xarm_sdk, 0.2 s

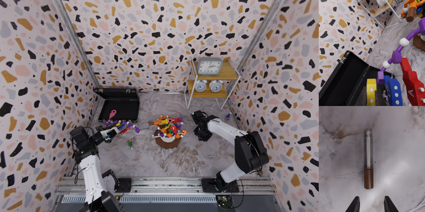R 277 -246 59, 14 -23 -96, -73 -68 6, 30. L 256 290 237, 78 -60 -17, -52 -47 -71, 11. Camera -129 62 879, 64 -2 -77, 0 -100 2
right.set_servo_cartesian([277.5, -246.4, 58.9, 176.7, -15.0, -46.4])
right.set_gripper_position(272)
left.set_servo_cartesian([255.8, 289.7, 236.8, -103.5, -43.1, -118.4])
left.set_gripper_position(99)

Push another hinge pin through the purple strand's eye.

right.set_servo_cartesian([287.8, -243.5, 45.5, 179.3, -15.6, -46.7])
right.set_gripper_position(276)
left.set_servo_cartesian([256.1, 290.4, 238.1, -103.4, -42.9, -118.4])
left.set_gripper_position(0)
